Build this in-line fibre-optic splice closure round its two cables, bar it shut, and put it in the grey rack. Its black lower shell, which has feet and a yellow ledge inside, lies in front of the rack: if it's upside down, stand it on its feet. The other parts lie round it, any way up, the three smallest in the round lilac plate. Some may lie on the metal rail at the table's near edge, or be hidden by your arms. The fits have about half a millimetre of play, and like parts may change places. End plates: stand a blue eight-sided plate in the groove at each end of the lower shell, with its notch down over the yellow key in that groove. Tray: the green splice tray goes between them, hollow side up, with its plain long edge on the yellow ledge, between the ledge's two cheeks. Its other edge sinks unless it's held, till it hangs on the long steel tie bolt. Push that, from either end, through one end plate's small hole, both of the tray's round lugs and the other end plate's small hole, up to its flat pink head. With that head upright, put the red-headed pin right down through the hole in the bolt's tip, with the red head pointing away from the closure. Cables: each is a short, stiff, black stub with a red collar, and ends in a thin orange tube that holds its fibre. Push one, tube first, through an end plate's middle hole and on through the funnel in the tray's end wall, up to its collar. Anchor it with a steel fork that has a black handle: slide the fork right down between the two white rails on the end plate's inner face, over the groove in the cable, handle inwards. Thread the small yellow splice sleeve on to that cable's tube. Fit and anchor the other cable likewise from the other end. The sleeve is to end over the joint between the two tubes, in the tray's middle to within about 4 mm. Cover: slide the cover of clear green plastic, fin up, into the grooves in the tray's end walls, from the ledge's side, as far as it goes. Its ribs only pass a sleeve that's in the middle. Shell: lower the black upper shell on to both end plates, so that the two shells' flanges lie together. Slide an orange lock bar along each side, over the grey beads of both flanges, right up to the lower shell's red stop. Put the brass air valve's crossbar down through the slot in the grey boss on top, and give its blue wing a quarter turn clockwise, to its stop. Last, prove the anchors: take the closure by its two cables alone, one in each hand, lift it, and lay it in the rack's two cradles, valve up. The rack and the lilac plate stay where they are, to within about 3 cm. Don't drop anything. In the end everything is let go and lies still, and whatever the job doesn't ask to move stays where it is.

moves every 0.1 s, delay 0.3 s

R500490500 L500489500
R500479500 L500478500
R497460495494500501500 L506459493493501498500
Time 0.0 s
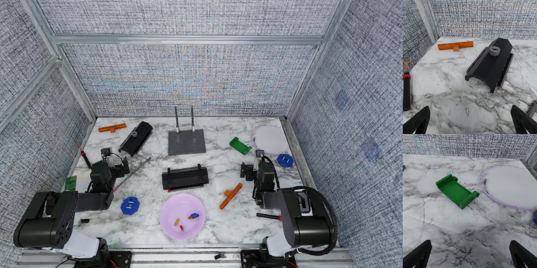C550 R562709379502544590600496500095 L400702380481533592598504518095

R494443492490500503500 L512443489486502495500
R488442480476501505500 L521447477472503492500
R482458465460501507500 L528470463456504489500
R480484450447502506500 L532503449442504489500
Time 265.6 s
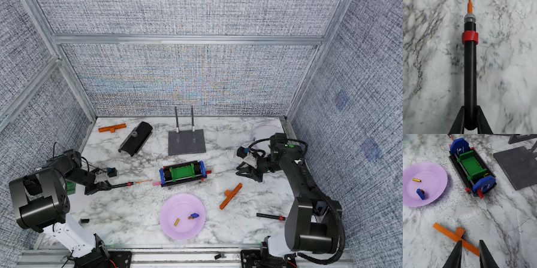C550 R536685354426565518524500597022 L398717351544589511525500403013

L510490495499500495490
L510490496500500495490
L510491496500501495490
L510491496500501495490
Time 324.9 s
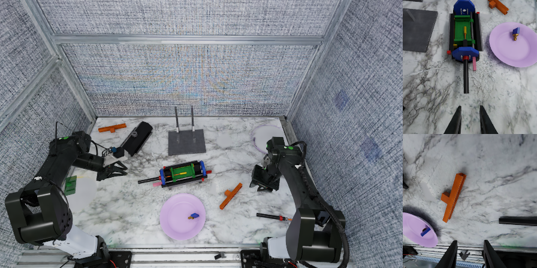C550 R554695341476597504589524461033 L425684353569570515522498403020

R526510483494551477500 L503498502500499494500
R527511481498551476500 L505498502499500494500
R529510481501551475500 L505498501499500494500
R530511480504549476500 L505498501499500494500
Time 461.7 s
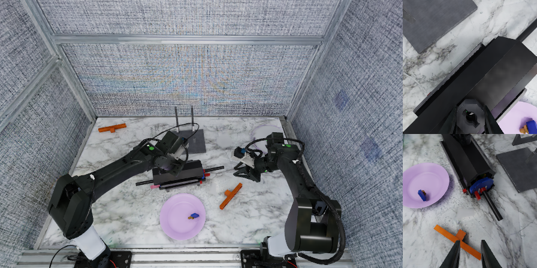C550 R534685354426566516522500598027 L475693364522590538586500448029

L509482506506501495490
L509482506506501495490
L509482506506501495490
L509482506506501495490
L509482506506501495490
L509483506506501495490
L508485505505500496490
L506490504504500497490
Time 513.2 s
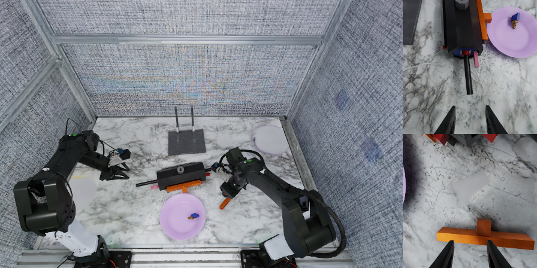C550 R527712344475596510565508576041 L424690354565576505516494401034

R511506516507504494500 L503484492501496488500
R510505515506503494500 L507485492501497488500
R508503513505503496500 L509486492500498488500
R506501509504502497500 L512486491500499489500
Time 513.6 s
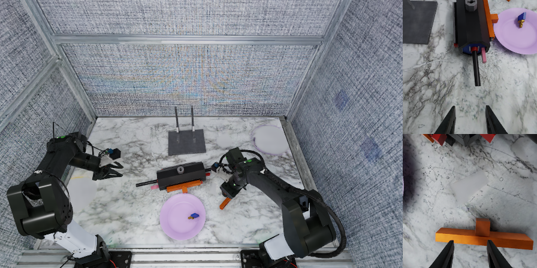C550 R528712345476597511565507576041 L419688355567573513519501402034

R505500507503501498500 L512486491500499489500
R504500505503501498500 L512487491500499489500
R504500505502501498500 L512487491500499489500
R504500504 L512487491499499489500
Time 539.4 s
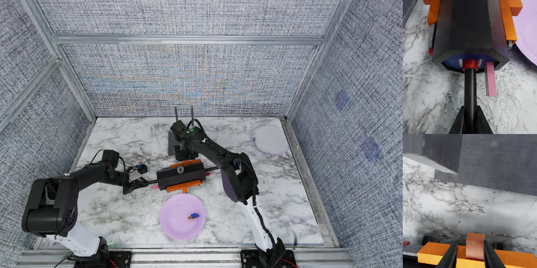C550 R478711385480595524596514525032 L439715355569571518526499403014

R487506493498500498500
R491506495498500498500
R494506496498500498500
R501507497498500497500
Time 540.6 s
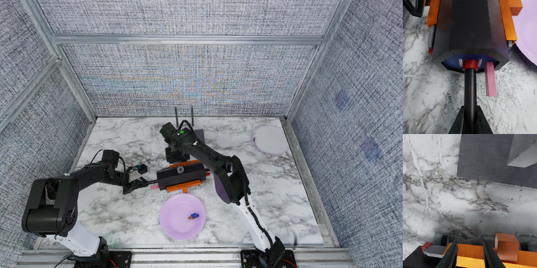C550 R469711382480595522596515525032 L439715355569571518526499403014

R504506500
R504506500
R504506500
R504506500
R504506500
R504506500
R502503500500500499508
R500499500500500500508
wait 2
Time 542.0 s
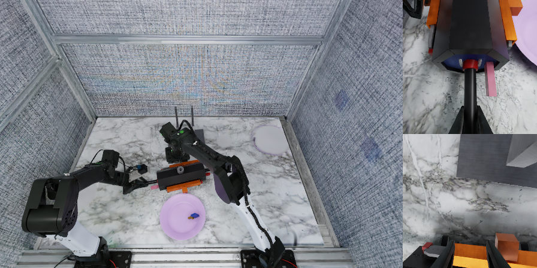C550 R469710382480595522596515524040 L439715355569571518526499403014

R515467498513475506500
R515461500521468511500
R511458506530462514500
R501456515536459517500
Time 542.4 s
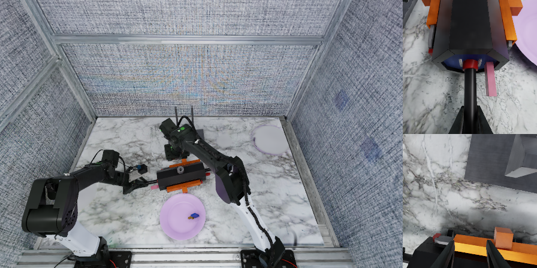C550 R469705382477595522594515531040 L439715355569571518526499403014

R495464517538456515500
R495472515538454510500
R498478513534452505500
R501480511530450500500
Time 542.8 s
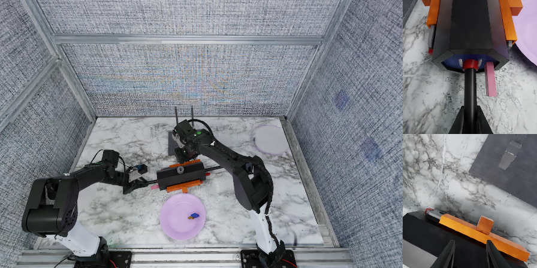C550 R477700380461588528578514561040 L439715355569571518526499403014

R504484508519450497500
R507492505510451493500
R507505501497457492500
R513523490486463490500
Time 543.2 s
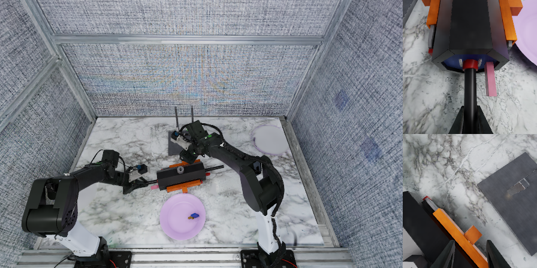C550 R479699383447580528544498590040 L439715355569571518526499403014

R518535481478473489500
R520537476475482490500
R519530475479489493500
R516522478484493497500
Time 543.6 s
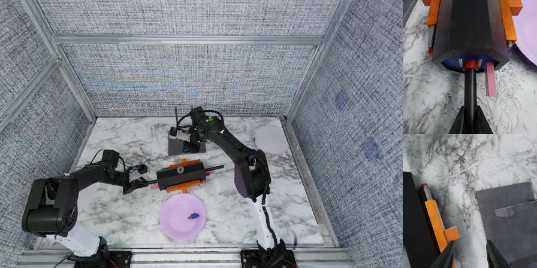C550 R479698391445583511508492599040 L439715355569571518526499403014

R511511482489496499500
R506503488493497501500
R504503491495498502500
R502502493496498503500
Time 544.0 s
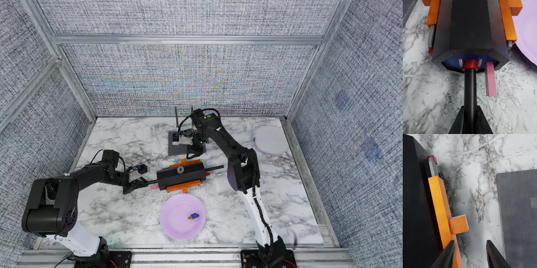C550 R484707388452587493499507600040 L439715355569571518526499403014

R502502494496498503500
R502501494496498503500
R502501495496498503500
R502501495496498503500
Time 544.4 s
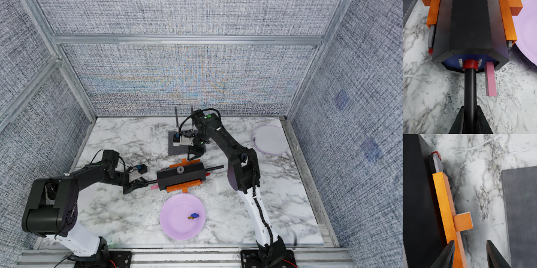C550 R484707387453588491498510600040 L439715355569571518526499403014

R502501495496499502500
R502501496497499502500
R502501496497499502500
R502501496497499502500
R502501496497499502500
R502501496497499502500
R502501496497499503500
R502501496497499502500
R502502496497499502500
R501501496
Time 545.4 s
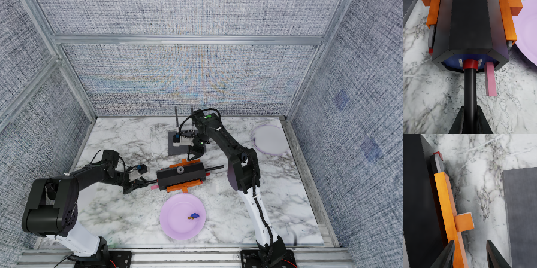C550 R484707386452587490498510599040 L439715355569571518526499403014

R501501496
R501502496
R501502496
R502502497498499501468
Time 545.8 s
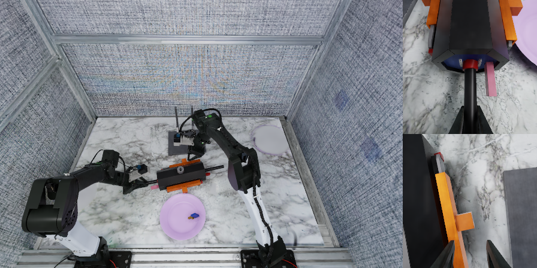C550 R484707386451587489497511599040 L439715355569571518526499403014

R502502497498499500468
R502502497498499500484
R502502497
R501502497
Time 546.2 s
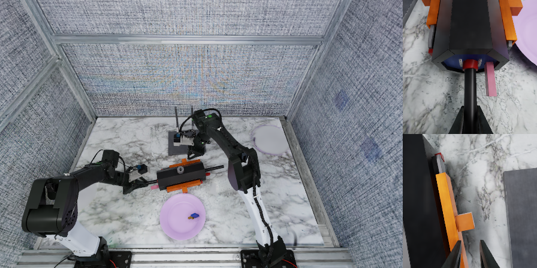C550 R484707386451587489497511599015 L439715355569571518526499403014

R501502498
R501502498
R501502498
R501505498
R502509498
R502512499
R502515499
R501513501
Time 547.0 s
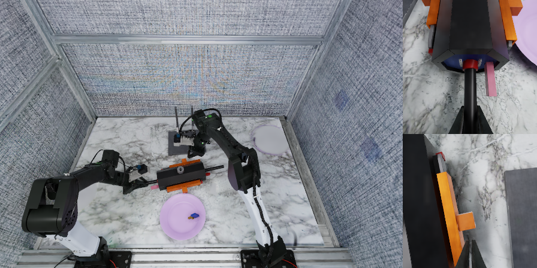C550 R485707386451587489497511599005 L439715355569571518526499403014

R501514501
R500511502
R500509502
R500504502
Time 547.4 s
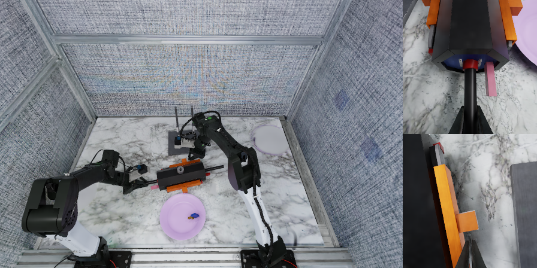C550 R485711385452587487497513599005 L439715355569571518526499403014

R500503501
hold
hold
hold
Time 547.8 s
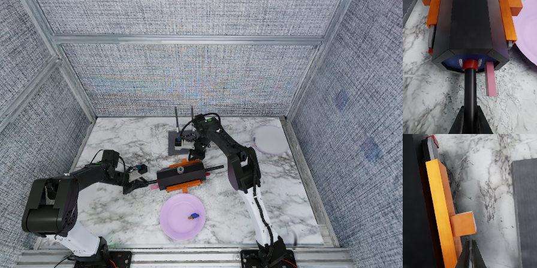C550 R485714385452587487497513599005 L439715355569571518526499403014

R494500497
R488499496
R484498495
R481498494
R478498494
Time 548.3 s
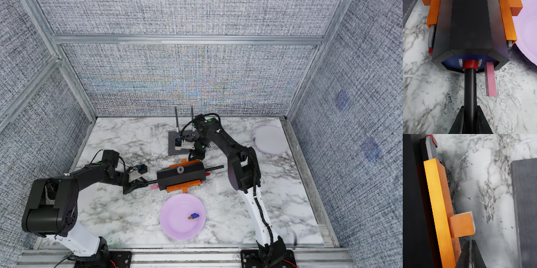C550 R485714386452587488497512599005 L439715355569571518526499403014

R476498494500500502500
R478499495
R479500495
R481500496
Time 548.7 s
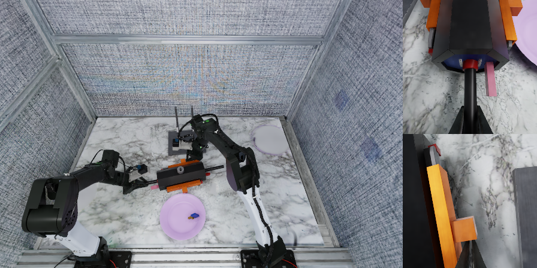C550 R482714384452587488496512599005 L439715355569571518526499403014

R483500496
R488501497
R492501498499501499500
R494501498
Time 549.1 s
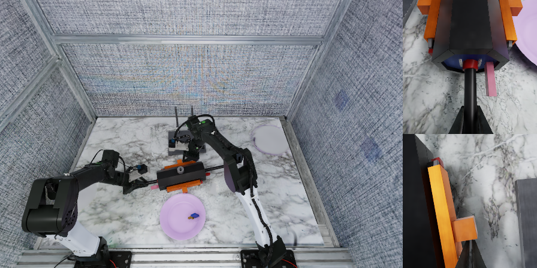C550 R478714383451586488496512599005 L439715355569571518526499403014

R494501498
R494501498
R494501498
R494500498
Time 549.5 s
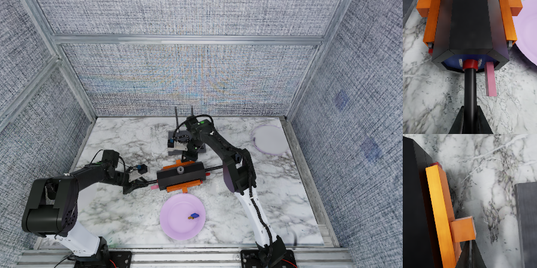C550 R477714384451586488497512599005 L439715355569571518526499403014

R494500498
R494500498
R494500498
R495500498
R495501497
R495501497
R495501497
R495501497
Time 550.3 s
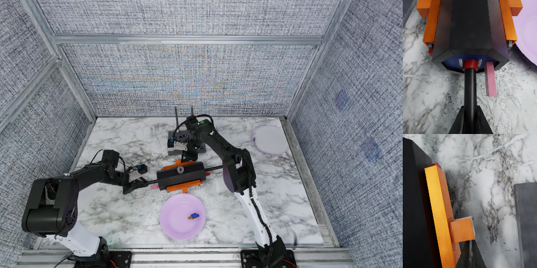C550 R477714384451586488497512599005 L439715355569571518526499403014

R498500499 L500500500500500500523
R502500501500500500500 L500500500500500500523
R502500501 L493492498500500500519
L485485496
R504490501 L486470490496500502500
R506480501 L490454486493499504500
R512462499 L515448475486501512500
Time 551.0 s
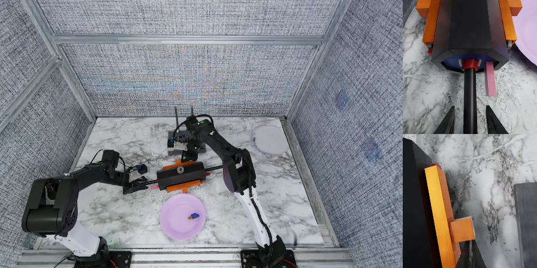C550 R477714384451586488497512599005 L439715354569571517526498403035

R518450497500500502500 L534451464477501520500
R533445487499499504500 L552465454473502527500
R544440478498499507500 L553477451472499533500
R554435468501498511500 L549489454479495537500
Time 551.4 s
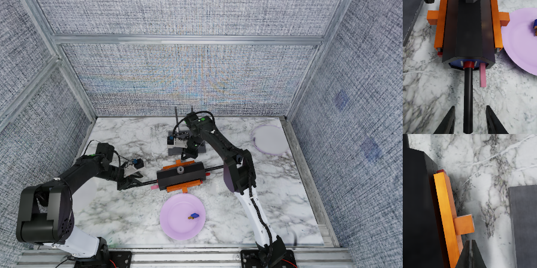C550 R477709384450586489496511599005 L437705353566574515527496404035

R556431465505497516500 L547496459485493539500
R558442462509498519500 L546503464495491538500
R556456464511499520500 L546505469502490535500
R555473465512501519500 L543510476508491529500
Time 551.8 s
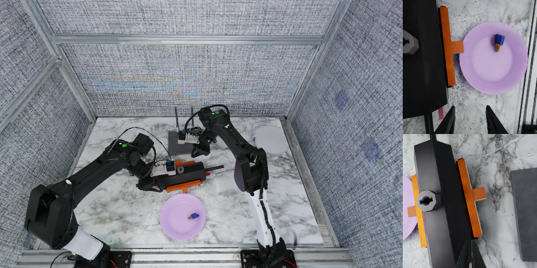C550 R492695379447583485498516599005 L463693339541591490517482403035

R552481468513503517500 L540513481511491523500
R546487472513505514500 L531520488510494516500
R541490475513507511500 L526523492508496510500
R532492481512508508500 L516524499506497506500
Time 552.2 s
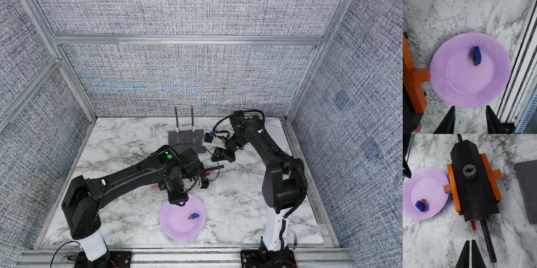C550 R514685366433574491500512599005 L484696326511599490519488403035

R526495484510508506500 L512523504505498502500
R518495489508506504500 L507519508505498500500
R514496492506505503500 L502518507504498500500
R509496494505504502500 L500513506503498501500
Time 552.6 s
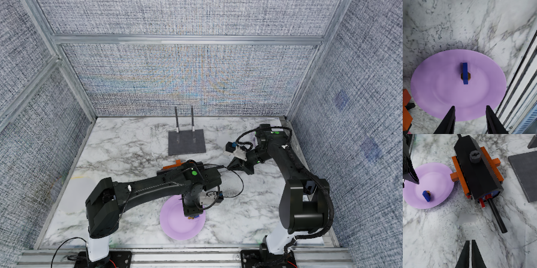C550 R529685357427568503510506599005 L492704320500600494520494402035

R507495494504503502500 L500509506503499501500
R504494496504502501500 L500505505
R501492497504501501500 L498504505
R500493498504500501500 L497504504
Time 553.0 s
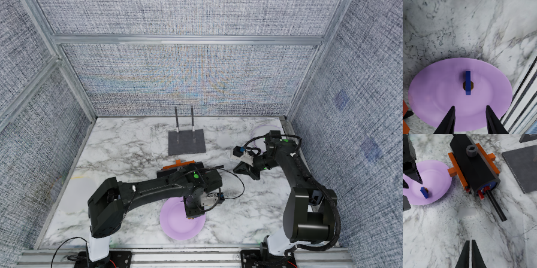C550 R533686355426567510516504599005 L493708321500600496521496402035

R499493497503500501500 L497504503
R499493497503500501500 L497504503
R499493497 L497504503
R499493497 L496504503
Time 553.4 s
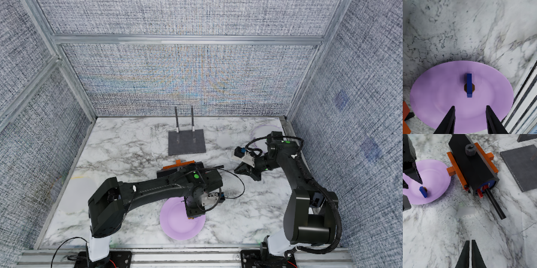C550 R534686355426567511518502598005 L494708322501600497521497402035

R499493497 L496504503
R499493496 L497503503
R499494497 L498503502
R500496498 L498502502
L498502502
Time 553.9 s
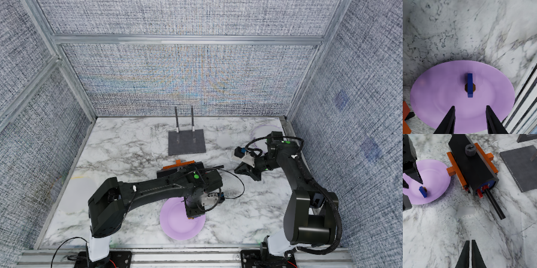C550 R534686354426567512518502598005 L494709322501600497521497402035

L498502502
L498502502
L498502502
L498502502
L498502501
L499502501
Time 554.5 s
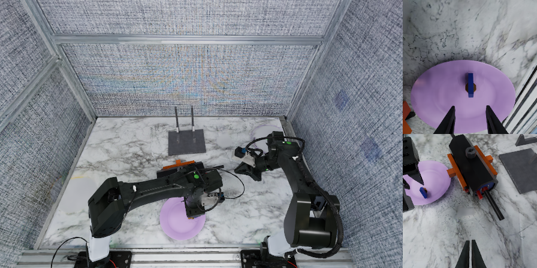C550 R534685354426566513518500598005 L494709322501600498521498402035

hold
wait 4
L499506499500500500488
L499511498499500500488
L500515498499500500493
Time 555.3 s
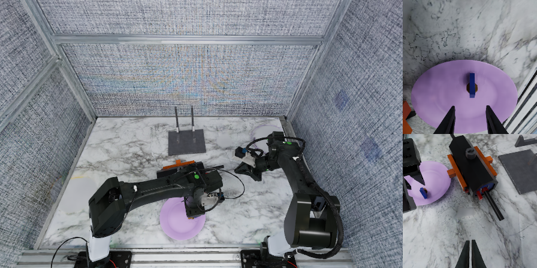C550 R534685354426566513518500598005 L493709322500600498522499402035

L502516499
L503516499
L503515499
L504512500
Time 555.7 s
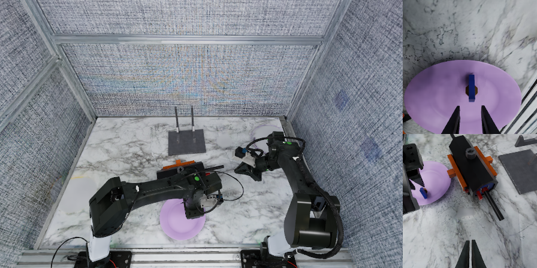C550 R534685354426566513518500598005 L492713322498600498522498402024

L505509500
L505505500
L504502499
L503500499
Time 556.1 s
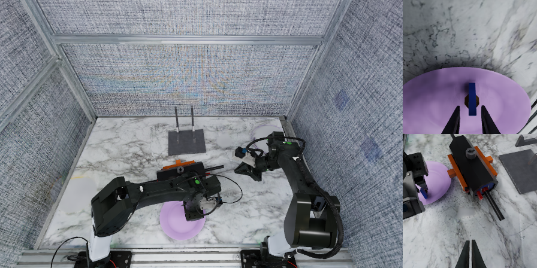C550 R534685354426566513518500598005 L492718322498600498522498402024

L502500498
L501500498
L501500498
L501499498
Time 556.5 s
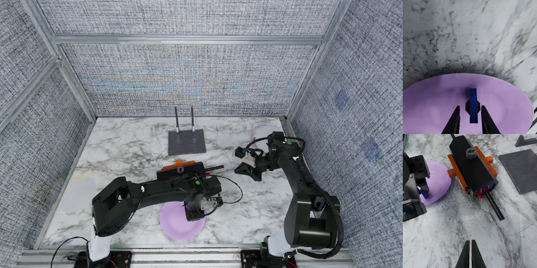C550 R534685354426566513518500598005 L493719322499600498522498403024

L501499498
L501499498
L501499498
L501499498
L501499498
L501499498
L501499498
L501499498
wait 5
L500499500500500500476
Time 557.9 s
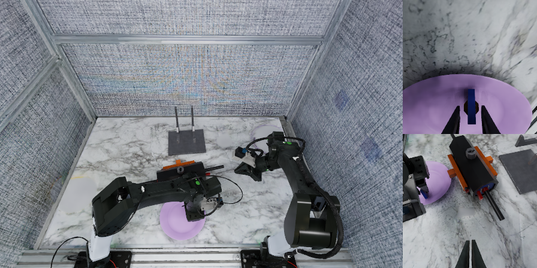C550 R534685354426566513518500598005 L493719322499600498522498402024

L500500500500500500476
L500500500500500500492
L500500501500500500494
L500499501500500500494
L500499501500500500494
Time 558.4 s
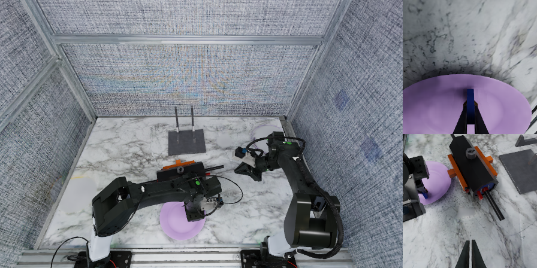C550 R534685354426566513518500598005 L493719321499600497522498402007

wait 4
L500488501
L500477501
L498461510508492500493
L495449519516483499493
L490444529525472497493
L487441535531466495493
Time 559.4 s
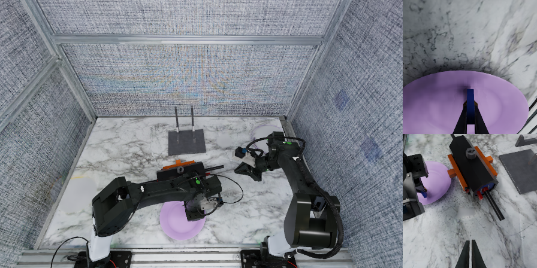C550 R534685354426566513518500598005 L493717321499600497523497403008

L487445540535461491493
L487450542536459489493
L487455544537458486493
L486458544537458483493
